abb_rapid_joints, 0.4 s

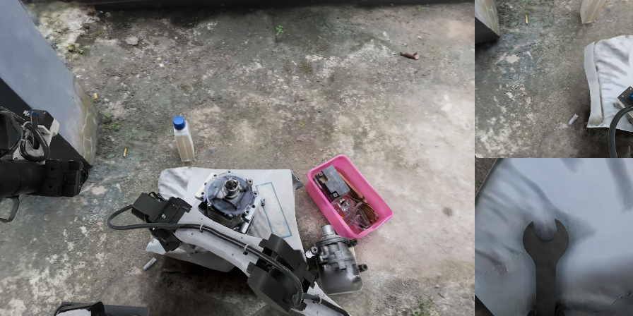R joints 64 146 128 -65 4 23, 239 155 247, 11 10 -99, 65 -76 0, 12. L joints 12 77 99 -84 6 12, 274 355 549, 49 1 -87, -1 -100 -2, 92. Camera 37 -3 1085, 49 1 -87, 6 -100 2
T_ROB_R: MoveAbsJ [63.9,145.7,127.8,-64.7,4.0,23.1], vmax, fine, tool0;
T_ROB_R: g_MoveTo 11.7;
T_ROB_L: MoveAbsJ [12.2,76.5,98.9,-84.2,5.6,12.3], vmax, fine, tool0;
T_ROB_L: g_MoveTo 91.8;

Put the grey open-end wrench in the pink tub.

T_ROB_R: MoveAbsJ [64.8,137.3,129.5,-71.9,5.7,23.3], vmax, fine, tool0;
T_ROB_R: g_MoveTo 0.0;
